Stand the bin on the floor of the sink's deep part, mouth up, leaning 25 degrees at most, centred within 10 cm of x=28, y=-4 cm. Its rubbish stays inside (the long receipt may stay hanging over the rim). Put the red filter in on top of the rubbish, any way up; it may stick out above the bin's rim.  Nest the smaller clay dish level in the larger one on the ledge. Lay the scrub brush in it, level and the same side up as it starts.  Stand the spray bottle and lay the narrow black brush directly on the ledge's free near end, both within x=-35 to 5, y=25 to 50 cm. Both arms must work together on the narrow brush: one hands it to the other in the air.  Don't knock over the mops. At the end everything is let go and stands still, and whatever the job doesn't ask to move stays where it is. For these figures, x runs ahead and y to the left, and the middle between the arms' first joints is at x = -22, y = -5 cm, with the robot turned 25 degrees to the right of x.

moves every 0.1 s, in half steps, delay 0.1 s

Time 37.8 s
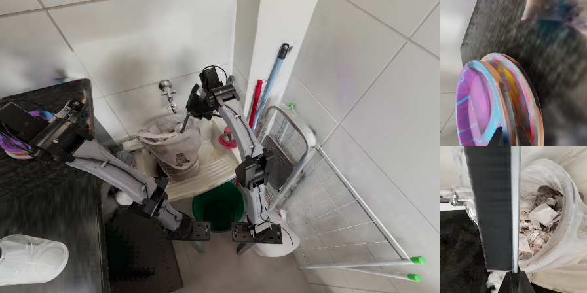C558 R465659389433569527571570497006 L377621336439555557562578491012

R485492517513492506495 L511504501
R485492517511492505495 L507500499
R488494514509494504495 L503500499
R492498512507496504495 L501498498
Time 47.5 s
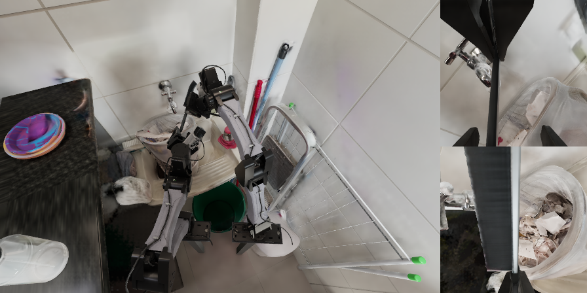C558 R463658391430566528569572503006 L460667377487511598570572501056

L501456516514504498460
L503454508514504498464
R494496499 L510466507510506498484
R492492498500496504495 L514470507507508499495
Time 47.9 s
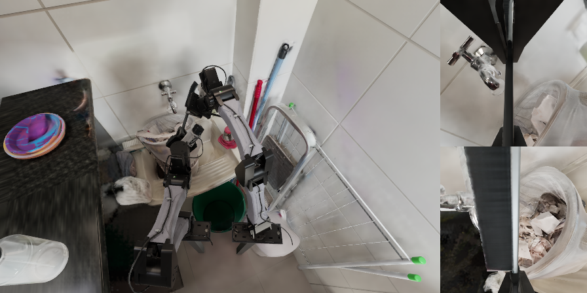C558 R464659391432567528571571502006 L458666379485508598570572505006

R492492498500496504495 L511470505507506499500
R492494498 L511472505507506499500
R492502498 L511480505505506498496
R492508498 L511484505504506497496
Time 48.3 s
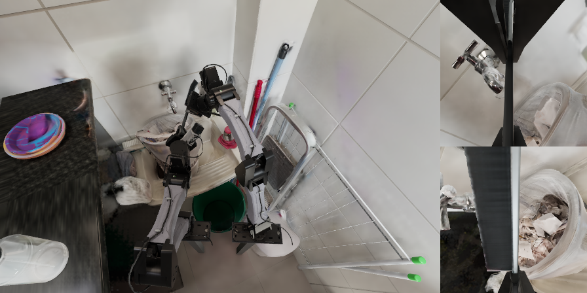C558 R464657391431566530570571503006 L458664380485507599569572506006

R490508497 L509486504504506497496
R491508496 L508486502504506497496
R489508495496496503527 L507486499504504497496
R489508495497496501527 L509488500504504497496
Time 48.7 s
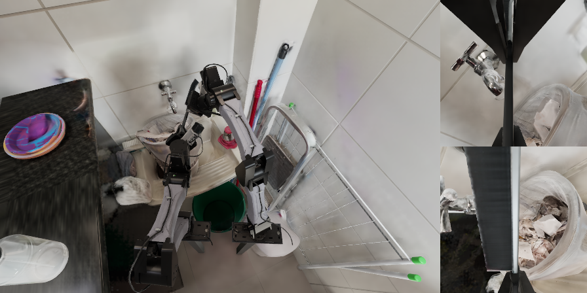C558 R464657392431566530569572503009 L458664380486507599569572505006

R494512495496496500520 L507488499504504497496
R506514505 L493504496
R516516512499506493500 L487518496496492500496
R516518512499506493500 L484518496496490500496
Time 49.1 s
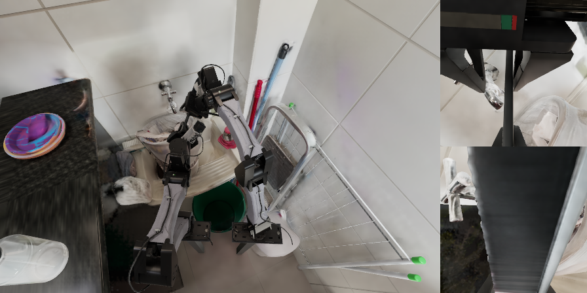C558 R461656389427563526567574505032 L462660381492504600571571503006

R526504506499506493500 L486518497496490500496
R537492498499506493500 L487518496497492501496
R553482493500506491500 L488518496497494501496
R561470486504504493500 L493518496497496501496
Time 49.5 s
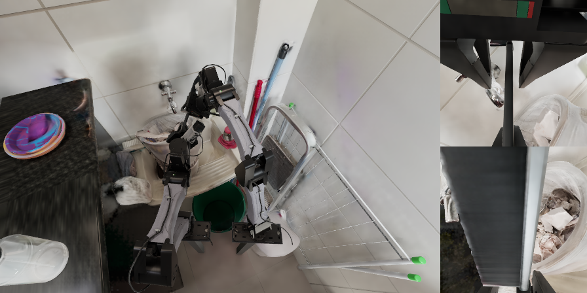C558 R463656389428565525567574503032 L461660381490504599571571504006

R568482485512502486500 L487498489499494497496
R574498481519500480500 L481478479504492493496
R577518480526500475500 L474464471504492488496
R584538488529502470500 L466452465506488483496
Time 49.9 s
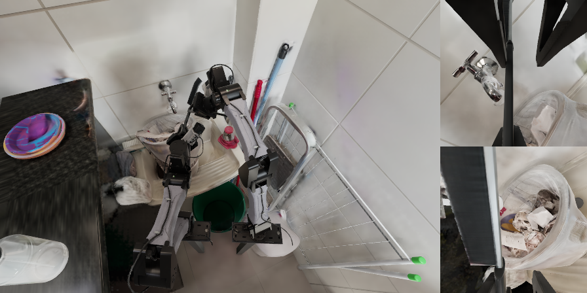C558 R469657389430566527570571506032 L461662379490506599571570503006

R585548500528506467500 L455444469509482482496
R595564511529512461540 L435424465513472478496
R606580519529516456540 L417398461520462474496
R610582521527520455529 L414386457524458474496
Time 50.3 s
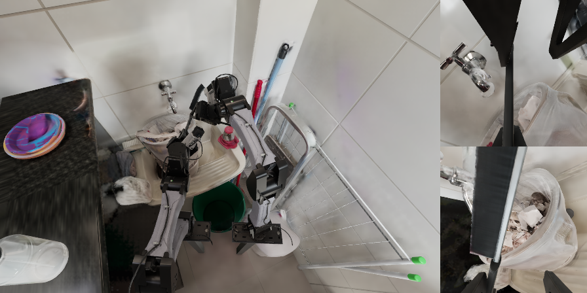C558 R474662386431564533572567520063 L462665375495514599575566494006

R601566521519522458509 L420384467530460479496
R596558523506526461500 L419378475537458485496
R593556524499528462500 L420376480539456488496
R593558524495530462500 L419376482541456489496
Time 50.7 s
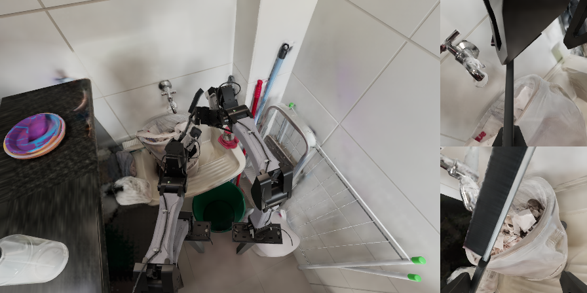C558 R475663386431561538572562531082 L462666372496521598579561490006

R594560522494532463500 L419376482542456492496
R594560522492532462500 L419376482542456492496
R594560522491532464500 L419376482542456492496
R595560520491532464500 L419376482544456493496
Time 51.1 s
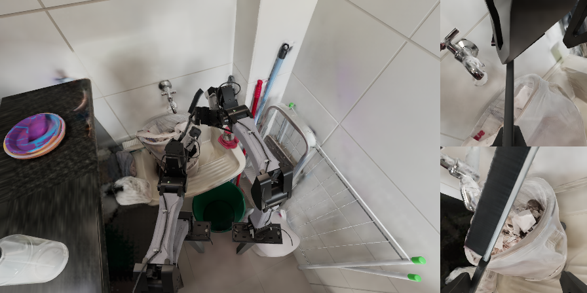C558 R475663386431561538572562532082 L462666372496522597579560489006

R594560522491532464500 L419374482543456495496
R594560522491532464500 L419374482543456495496
R594560522491534464500 L419374482543456495496
R594560522491534464500 L419374482543456495496
R594560522491534464500 L421374483543456495496
R500500500500500500500 L500500500500500500496
hold
R504502502 L496498500
R507502504 L496496500
R507504504 L496496500
R507502504 L496496500
R507504504 L494496499
R505502503 L496496500
R505504503 L496496500
R512496504 L496496500
R516490504 L496496500
R525476504 L496496500
R533462505 L496496500
R534452504
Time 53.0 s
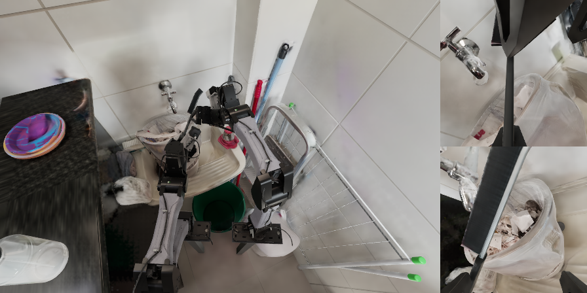C558 R479661387432561540573561530082 L461666372494522597579560491006

R525450499
R510470494498494499500 L504500500
R498488490497492501500 L506500501
R490500488495492502500 L506500501
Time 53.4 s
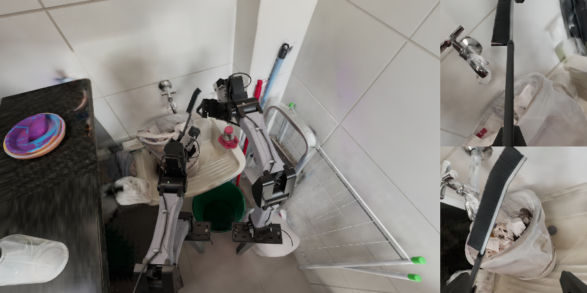C558 R483655389434561543574560530082 L461666372494521597580560492006

R487498491496492503500 L506500501
R486496493498492504500 L504500500
R487494494500492504500 L504500500
R487490494500492504500 L504500500
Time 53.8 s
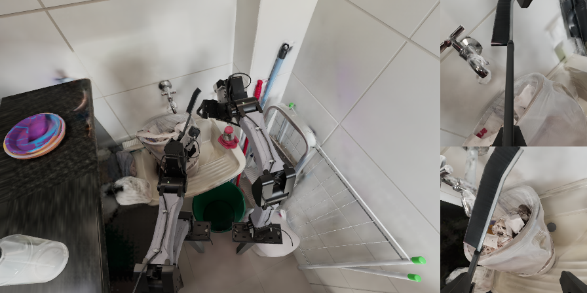C558 R483657388433563541574560530082 L461666372494521597580560492006

R489490495501494503500
R493492496
R496498498
hold
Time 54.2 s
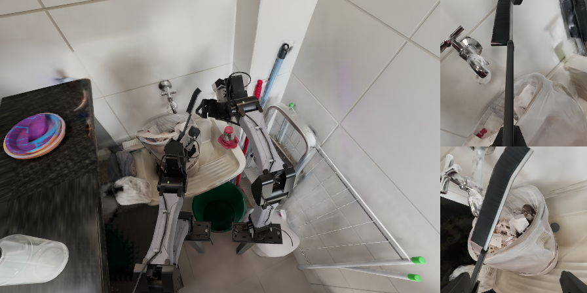C558 R482655387432561540573561532082 L461666372494521598580560492006

hold
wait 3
R514520503505504494500
R527542504511506487500
R539568506514510480500 L492492494499498497496
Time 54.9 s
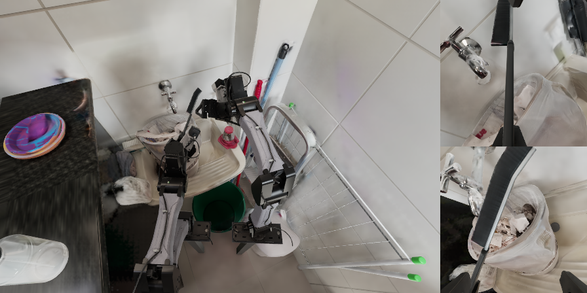C558 R482657387432562539573560532082 L461666372495521598580560491006

R552566508524514474500 L486482488501496494496
R555536514532516476500 L485478486501496494496
R560524519538518477500 L477470479501492489496
R563528522541518476500 L475468474497490487496
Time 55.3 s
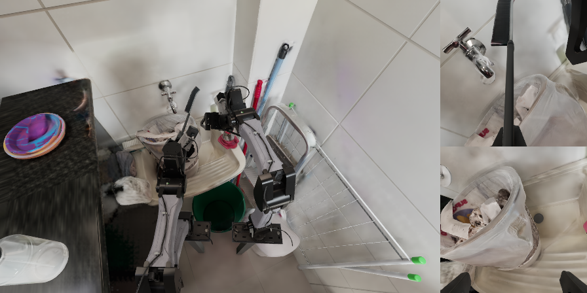C558 R487672386440569540580552530082 L459663371494520598581559493006

R563536522538518474500 L471470472496490485496
R564542525536518473500 L468468466495488482496
R564540528538520472500 L464470464492486480496
R564536525538520474500 L467472463490486479496
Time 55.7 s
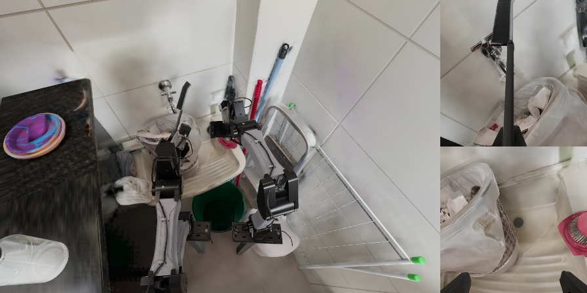C558 R495685387451571550587538531082 L453655366488517598585553501006

R564534525538520472500 L464470460489484477496
R566532528540520473500 L459474457488480474496
R564530528538520474500 L459478457488480474496
R565534530538522474500 L459478457487478471496
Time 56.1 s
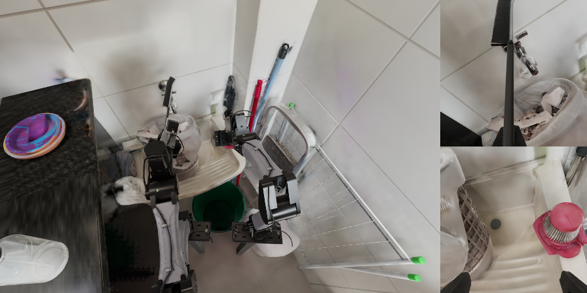C558 R502696387461572557592526530082 L447647361480518596588546510006

R564532534538522474500 L460482455486476471496
R560528532537522476500 L462484459487478473496
R550528543532520480500 L459490462486474471496
R540530554529518483500 L452494463483470467496
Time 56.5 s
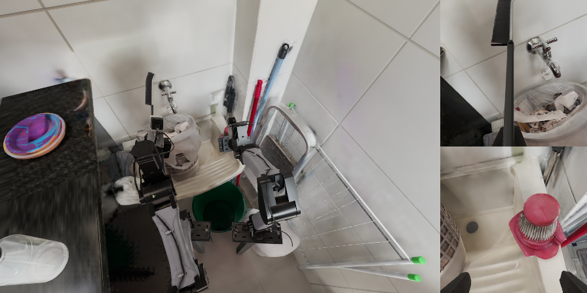C558 R508705389472569566595513527082 L440637354469518593590537522006

R531526549522516487500 L461502470483476471496
R527514531516514490500 L459496466486474471496
R525496517514512494500 L457496461485470468496
R523490512513510496500 L463500466487474473496
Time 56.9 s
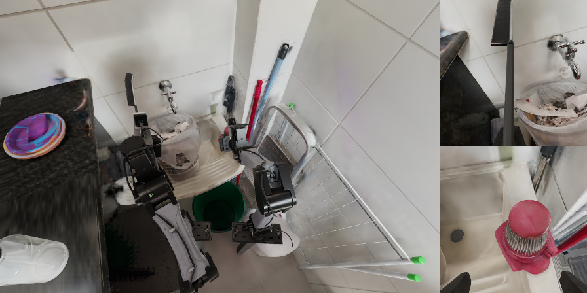C558 R510710395477566571596507525082 L432631348457524587589528536006

R521496506509510496500 L462496463489472472496
R523500503507510495500 L459500457488470470496
R521502502507510495500 L465500463491474473496
R520502501506510496500 L466496461493472474496
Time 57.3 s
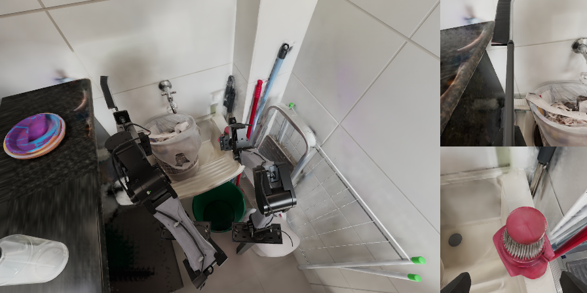C558 R511709396478565573597506524082 L425624341446528579584521550006

R513496502505506498500 L467498454492470471496
R507492504 L469500460492472476496
R504492502 L467498454495470475496
R500494500 L466506447495466473496
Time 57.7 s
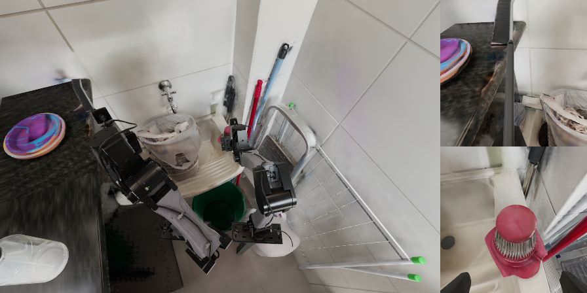C558 R513709396481564575598504521082 L419618334436531570576515563006

R499496497 L470508456495470478496
R497496496 L472508453498470477496
R497496496 L469512445496464476496
R499496497 L462506428499454475496
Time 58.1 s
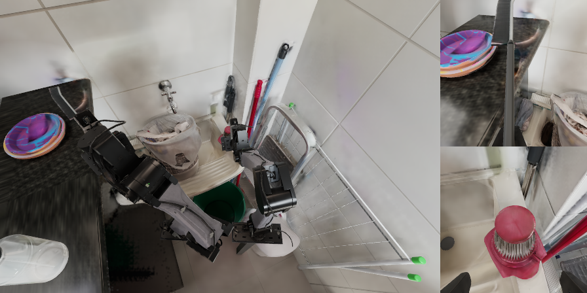C558 R513710396481563575598504521082 L415615327427534559566510575006

R498494499 L466510425499454475496
R498494499 L469522418500452473496
R498496499 L475528416498450472496
L484534416498452472496
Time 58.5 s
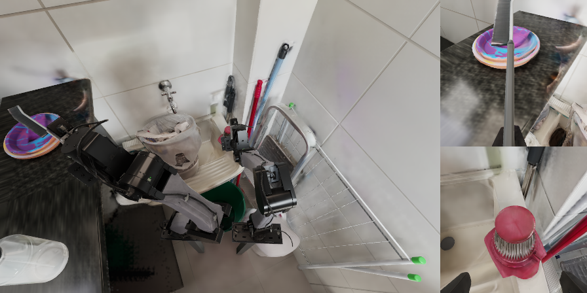C558 R513709396481563575598504521082 L409611314417537541546505589006

L486536415498452472496
L491544411496450471496
L494548412496450471496
L498544436495464473496
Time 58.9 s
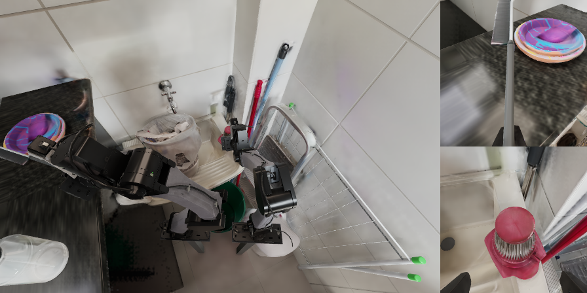C558 R513709396481563575598504521082 L407612302412542521523502597006

L502546443496468476496
L503546448495472478496
L503546453496474480496
L501554467496482480496
